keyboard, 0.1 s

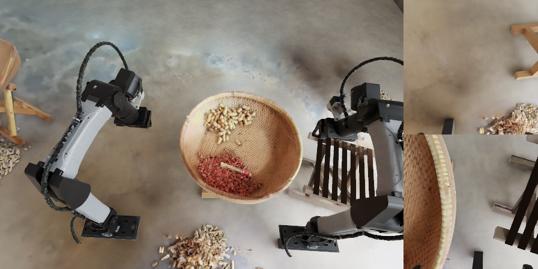R 444 658 389, -9 95 29, 99 10 -4, 71. L -218 653 430, 10 96 27, 99 -7 -12, 70. Camera 1202, 1 86 51, 100 -1 0

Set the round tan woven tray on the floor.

R> a2 f3 w2 k1 x1 L> d7 f4 w1 k1 x1
